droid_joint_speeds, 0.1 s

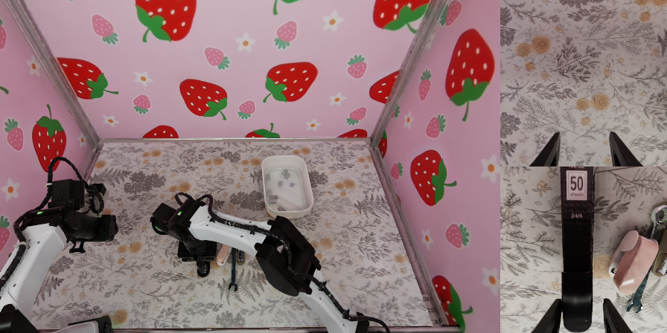R joints 62 130 111 -71 4 61, 223 78 67, 7 -2 -100, 0 -100 2, 41. L joints 10 70 53 -50 4 9, 272 344 141, 41 0 -91, 0 -100 0, 49. Camera -121 -59 885, 64 0 -77, -1 -100 0

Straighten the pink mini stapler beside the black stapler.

[0.00, 0.00, 0.00, 0.00, 0.00, 0.00, 0.56, 0.00, 0.00, 0.00, 0.00, 0.00, 0.00, 0.48]
